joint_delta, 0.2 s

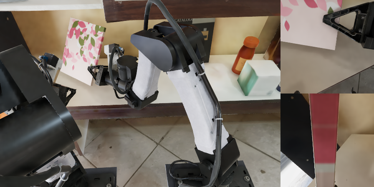R joints 36 129 49 77 -17 34, 394 170 93, 60 80 -4, 64 -51 -57, 11. L joints 39 68 29 -19 50 49, 274 236 111, 75 -37 -54, -43 -90 2, 52. Camera -176 14 550, 69 -3 -72, -5 -100 -1

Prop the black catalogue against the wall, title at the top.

R524560575532472470489 L500500500500500500501
